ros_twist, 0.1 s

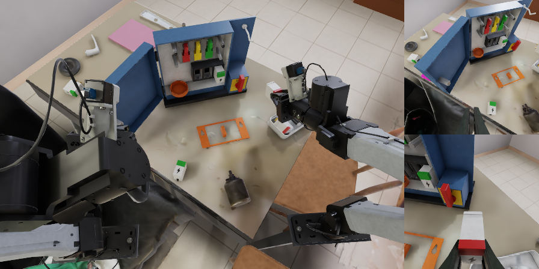R 351 -202 134, 82 29 -49, 35 -94 2, 24. L 161 175 302, 81 -15 -57, -17 -99 2, 7. Camera -60 53 693, 46 -5 -88, -6 -100 2

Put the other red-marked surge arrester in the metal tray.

right_twist: {linear: {x: 0.006, y: -0.169, z: -0.021}, angular: {x: -0.09, y: 0.17, z: 0.05}}
right_gripper: {position: 0.010}
left_twist: {linear: {x: 0.000, y: 0.000, z: 0.000}, angular: {x: 0.00, y: 0.00, z: 0.00}}
left_gripper: {position: 0.007}
